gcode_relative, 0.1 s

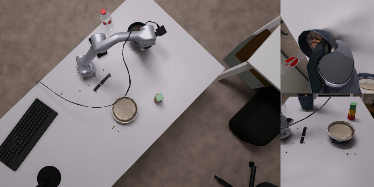R 174 353 108, -24 16 -96, 93 -25 -27, 31. Camera 424 42 1324, -5 5 -100, 74 68 0

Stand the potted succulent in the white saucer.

G91 G1 X0.0 Y0.0 Z0.0 A0.0 B0.0 C0.0 S0.0
